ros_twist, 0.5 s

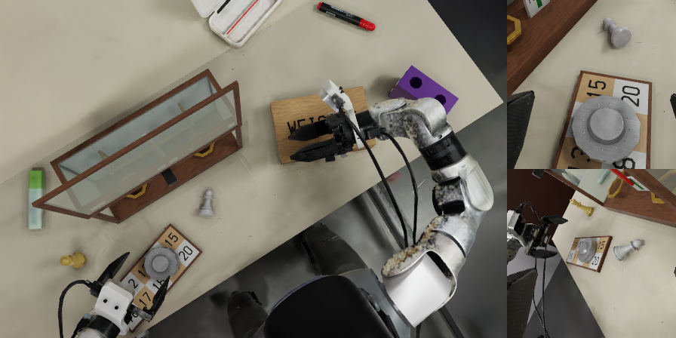R 266 -136 145, 31 93 -21, 47 -34 -82, 78. L 233 196 91, 42 -78 -47, -88 -47 -1, 79. Camera 151 26 952, 15 -10 -98, -54 -84 0

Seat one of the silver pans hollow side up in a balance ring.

right_twist: {linear: {x: 0.000, y: 0.000, z: 0.000}, angular: {x: 0.00, y: 0.00, z: 0.00}}
right_gripper: {position: 0.079}
left_twist: {linear: {x: -0.011, y: 0.018, z: -0.031}, angular: {x: 0.05, y: 0.06, z: -0.16}}
left_gripper: {position: 0.079}
